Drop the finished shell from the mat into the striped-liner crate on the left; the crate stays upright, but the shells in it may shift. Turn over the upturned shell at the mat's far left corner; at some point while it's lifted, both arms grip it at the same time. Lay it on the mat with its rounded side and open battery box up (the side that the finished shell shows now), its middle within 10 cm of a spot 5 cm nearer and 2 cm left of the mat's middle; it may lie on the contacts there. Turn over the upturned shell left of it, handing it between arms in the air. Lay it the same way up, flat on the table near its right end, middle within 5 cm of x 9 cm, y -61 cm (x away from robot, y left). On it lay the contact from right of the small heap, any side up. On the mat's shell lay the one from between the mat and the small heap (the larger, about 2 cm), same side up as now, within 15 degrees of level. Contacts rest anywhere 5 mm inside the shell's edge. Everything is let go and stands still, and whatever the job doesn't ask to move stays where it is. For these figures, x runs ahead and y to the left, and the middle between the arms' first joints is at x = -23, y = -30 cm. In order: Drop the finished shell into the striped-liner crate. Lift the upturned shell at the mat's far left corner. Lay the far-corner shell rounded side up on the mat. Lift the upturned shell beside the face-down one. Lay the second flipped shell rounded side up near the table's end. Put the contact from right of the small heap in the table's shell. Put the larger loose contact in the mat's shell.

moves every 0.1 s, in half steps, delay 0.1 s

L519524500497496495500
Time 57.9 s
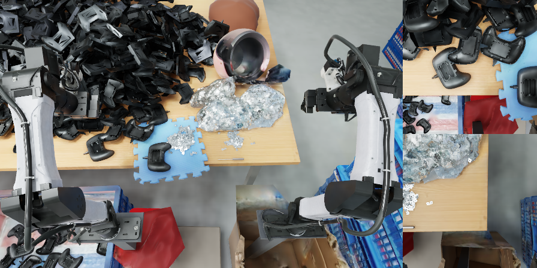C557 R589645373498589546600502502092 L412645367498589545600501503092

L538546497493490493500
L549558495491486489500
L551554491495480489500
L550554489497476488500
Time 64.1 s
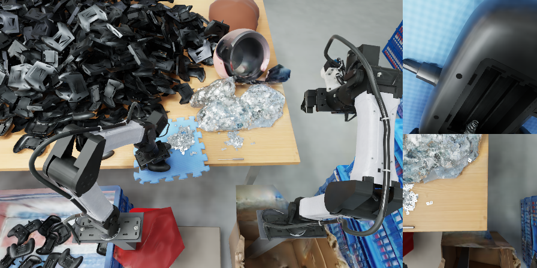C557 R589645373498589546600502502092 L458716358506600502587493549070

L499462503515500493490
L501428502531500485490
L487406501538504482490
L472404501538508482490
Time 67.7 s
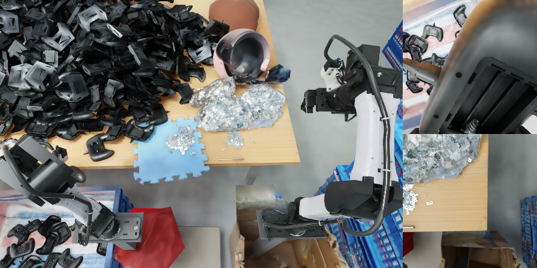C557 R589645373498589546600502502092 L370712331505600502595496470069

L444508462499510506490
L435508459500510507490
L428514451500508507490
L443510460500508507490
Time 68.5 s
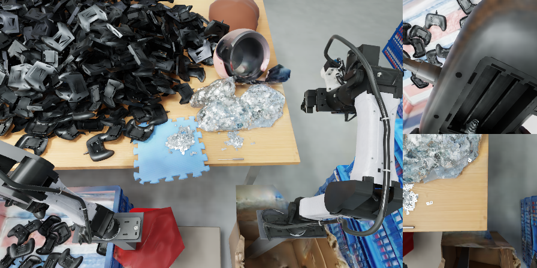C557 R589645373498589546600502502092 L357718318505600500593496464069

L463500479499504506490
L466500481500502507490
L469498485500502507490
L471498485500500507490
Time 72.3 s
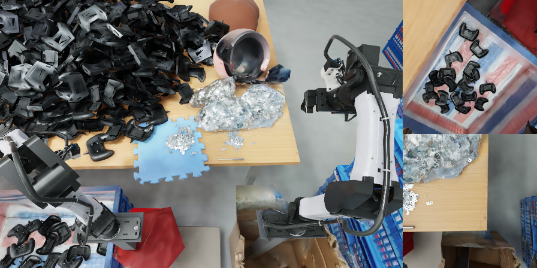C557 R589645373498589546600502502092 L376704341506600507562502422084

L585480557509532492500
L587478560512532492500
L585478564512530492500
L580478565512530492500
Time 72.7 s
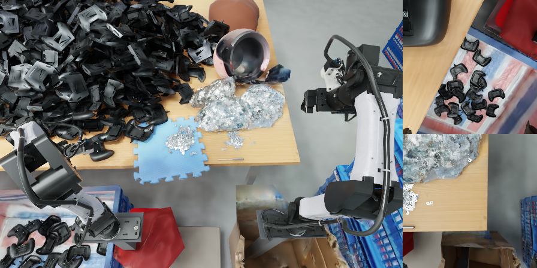C557 R589645373498589546600502502092 L387703350510599508548502412084

L580478565513530491500
L582484564513530491500
L584488563511530491500
L582492564510530489500
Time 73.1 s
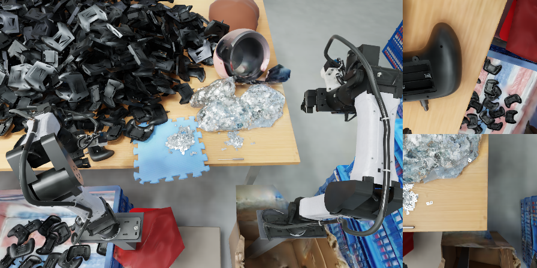C557 R589645373498589546600502502092 L398700360513599511532506405084

L581494566511530491500
L582494564511532491500
L584492563508532490500
L584492563508532490500
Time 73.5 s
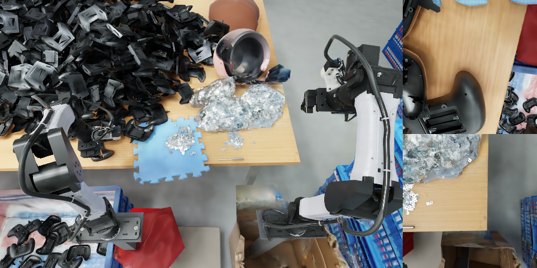C557 R589645373498589546600502502092 L409700370516598512515509402084

L584492563508532490500
L584494560508534490500
L584492560510536489500
L581494555508534490500
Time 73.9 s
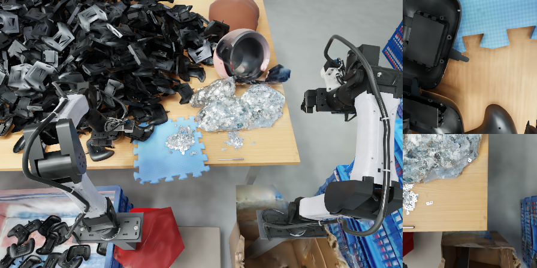C557 R589645373498589546600502502092 L419700381520597512500512401084

L564494540506528491500
L557494532506524491500
L552494528507524493500
L552494526506524494500
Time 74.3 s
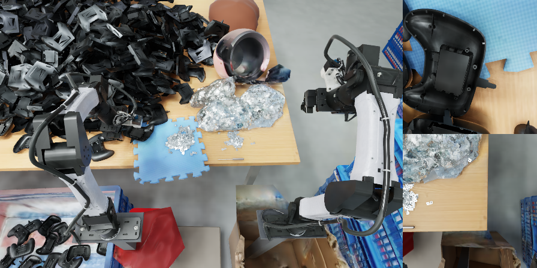C557 R589645373498589546600502502092 L426699388523596512489515402084

L549496521505522492500
L544496517503518493500
L541496512503516493500
L540496510503516493500
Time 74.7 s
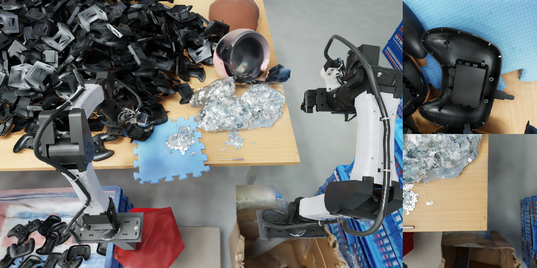C557 R589645373498589546600502502092 L430699392524596513482517403084

L539496508502516492500
L537496509500516493500
L538496507500516493500
L533496503501514494500
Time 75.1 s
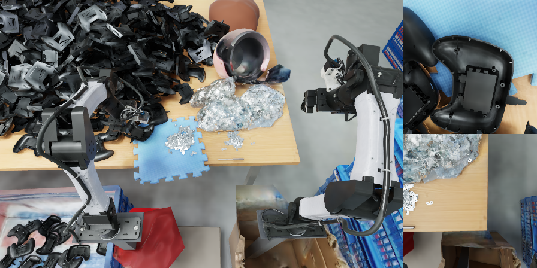C557 R589645373498589546600502502092 L433699395526596513479519404084

L528498496501510494500
L526498495498510494500
L525498491498508494500
L524498494498508494500
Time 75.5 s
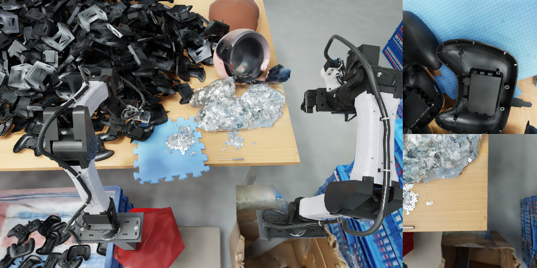C557 R589645373498589546600502502092 L433699396526596514477520405084

L526498493498508494500
L522498493500508496500
L513498494
L505500497
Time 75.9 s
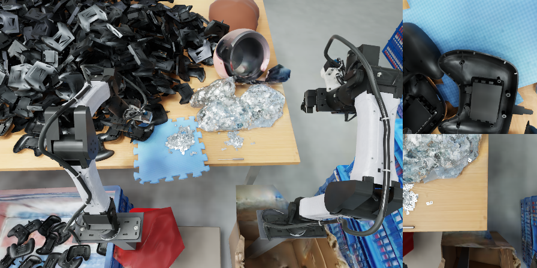C557 R589645373498589546600502502092 L436699396528595513475520405084

hold
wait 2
L500526496493498500500
L498546497487498501500
L498554494484498501500
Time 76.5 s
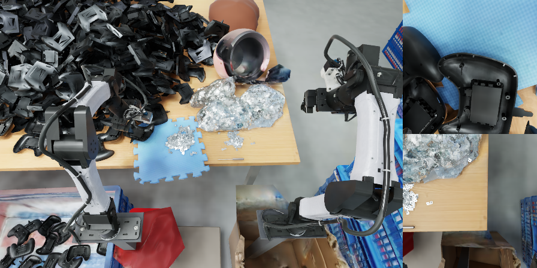C557 R589645373498589546600502502092 L437700395529595511474519405084

L497552492484500501500
L497540492488500500500
L497536495491498501500
L497532495491498501500
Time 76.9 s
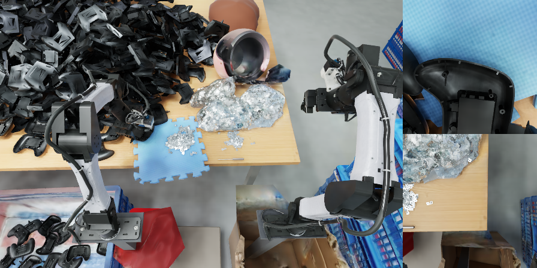C557 R589645373498589546600502502092 L437707394529596504474512404084

L498528494491498501500
L498526494492498503500
L497524495494500502500
L497524495494498502500
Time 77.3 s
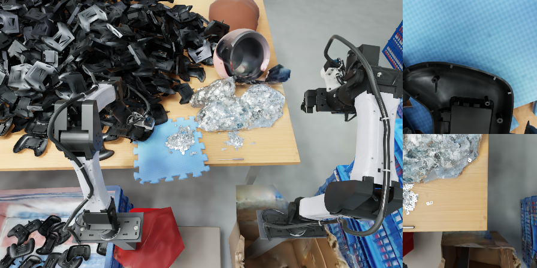C557 R589645373498589546600502502092 L437710393529596500474508404084

L497526495494498502500
L497522495494498502500
L497518495
L497514495
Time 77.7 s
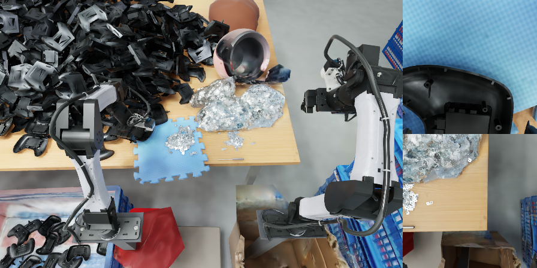C557 R589645373498589546600502502092 L437713393529596498474506404084

L496512498
L496510498
L496510498
L496508498
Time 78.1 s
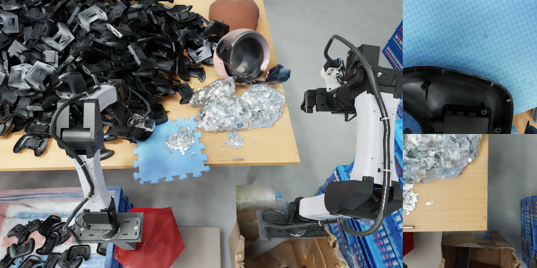C557 R589645373498589546600502502092 L437713392529596497474505404084

L496504498
L496504498
L498504497
L496502498
L496502498
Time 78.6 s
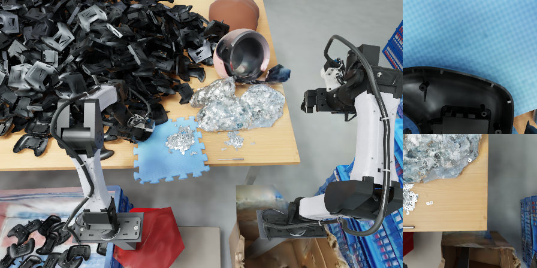C557 R589645373498589546600502502092 L437714392529596497474505404084

hold
hold
L498500501500500500460
L500500500500500500460
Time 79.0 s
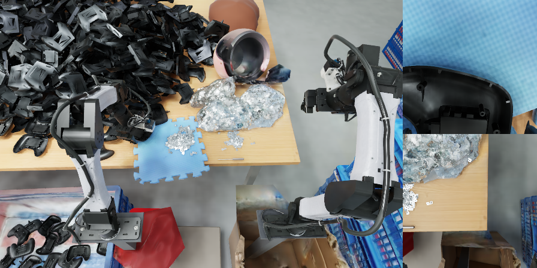C557 R589645373498589546600502502092 L437714392529596497474504404075

L500500500500500500460
L500500500500500500460
L500500500500500500460
L498496501
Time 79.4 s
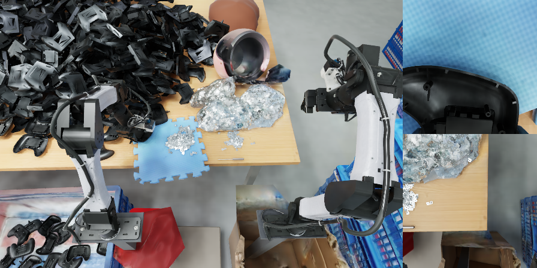C557 R589645373498589546600502502092 L437714392529596497474504404066

L499492503503500501490
L510490479500504500490
L518490455496506500490
L526490430493510500490
L535490422493512500490
L546466439503516501490
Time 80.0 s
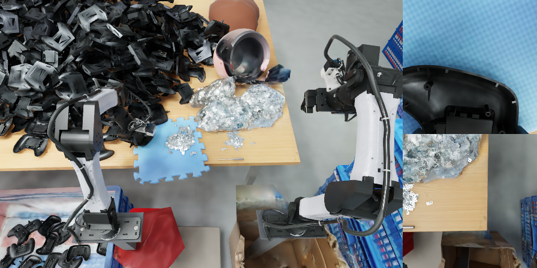C557 R589645373498589546600502502092 L438714386528596494472502404066

L552442459515518497490
L551430479522518498490
L554422491520506490490
L556424495514494484490
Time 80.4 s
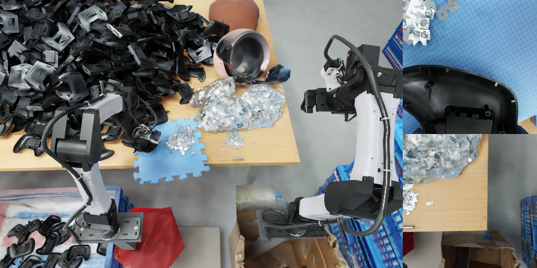C557 R589645373498589546600502502092 L446709378527596494464505407066

L557434496504478476490
L561438499498466471490
L560440501493460467490
L563440502492458465490
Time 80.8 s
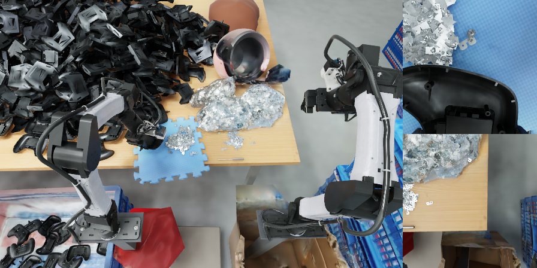C557 R589645373498589546600502502092 L452703378535594498474507404066

L565436501492458462490
L565434501492458462490
L564436496487458461490
L563440495484460460490
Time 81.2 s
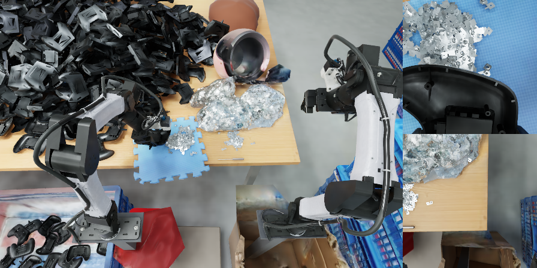C557 R589645373498589546600502502092 L459698379547588502496504400066

R481506500510502512500 L563440495482464457490
R461512502521506525500 L562438493481466455490
R444512498528508536500 L561436491479468454490
R432506491533510543500 L562436489478470455490
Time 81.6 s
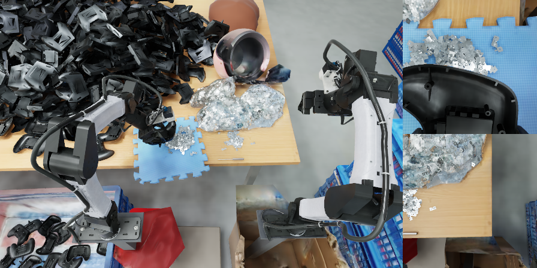C557 R587648375495586551600506500092 L467694380561579506517494402066

R425504491533508548500 L562434489477470453490
R422508493530506550500 L562434489477470453490
R422512493525502553500 L560432485472472454490
R421514492519498555500 L557434482471472455490
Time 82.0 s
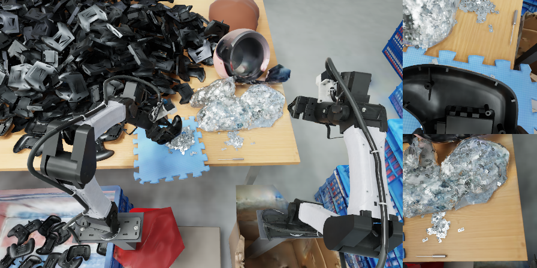C557 R578650375482571568597526499092 L474690381574567511531481407066

R421514492515494557500 L557434482468476454490
R420512490515490557500 L554436480465480454490
R421512489515490557500 L554436480462484453490
R420512487515488557500 L552438478461484454490
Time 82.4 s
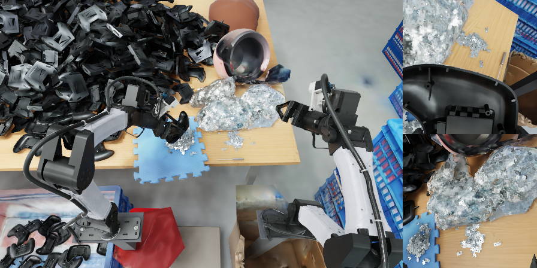C557 R568653376465554576587549506092 L482685382584552516538464415066

R419514486508482557500 L551438476459486455490
R421518485503478556500 L550438475457486456490
R421520485500474555500 L547440477456486455490
R423520484499470553500 L546444475455488456490
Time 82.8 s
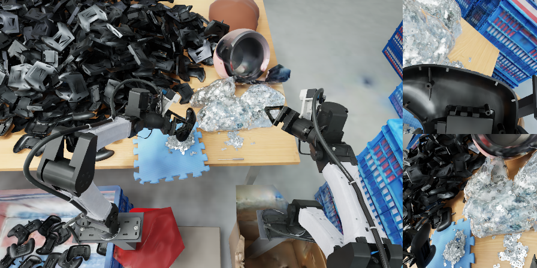C557 R557656377447534578571568519092 L490679382592534519536445424066

R423520481496468553500 L546448475449490459490
R423524481493466552500 L546452479446494461490
R423530481487462546500 L547456484444496462490
R423536481481458544500 L547468491442496466490
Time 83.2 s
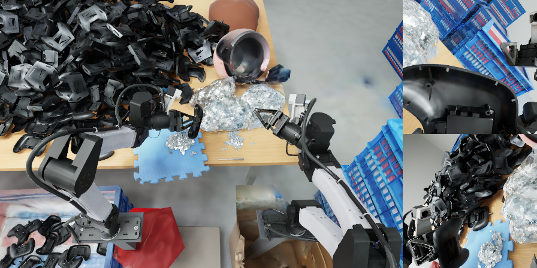C557 R546657376430512570548581534092 L498670381597514520524428435066

R424534482480456539500 L548476493440496467490
R429536482480456535500 L544476498446494468490
R448532482480466525500 L529482500457494478490
R455526482479472516500 L521488503463494483490
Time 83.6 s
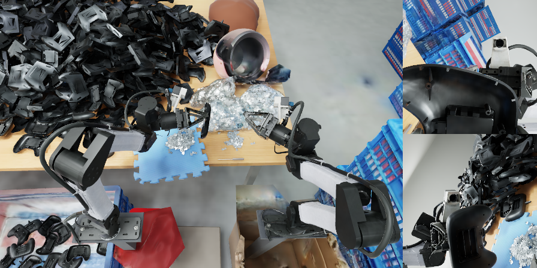C557 R535661376416497554524588541092 L505665379598501518510412453066

R457512485485476510500 L517484504474494486490
R459506488490480507500 L518484502482496488490
R464498492494484506500 L516486502486496490490
R469488496500486504500 L514486503489496490490
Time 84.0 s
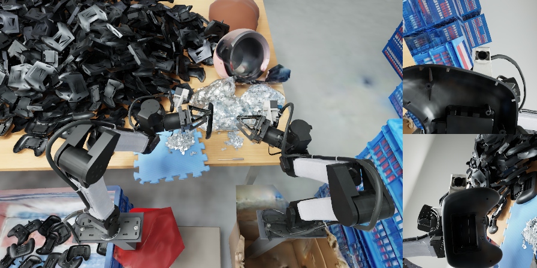C557 R530665374411497545515593535092 L507665379598497520504406466066

R473486499503488505500 L511484502492496491490
R474482500503488505500 L511484502495496492490
R472482501503488505500 L511484502495496492490
R474482500503488505500 L513484501496498493490
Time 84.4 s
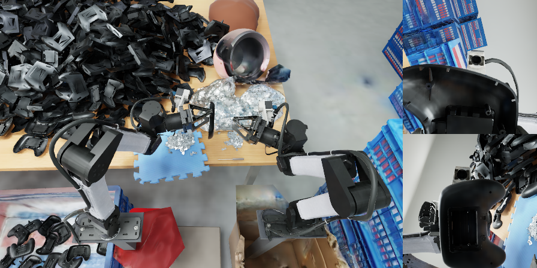C557 R526666374409496541512593534092 L509664380597494522501404471066

R479482501505492504500 L510486501497498495490
R486484500504494502500 L507484500
R488482500506496501500 L506484501
R489480502507496503500 L506484501505498497490
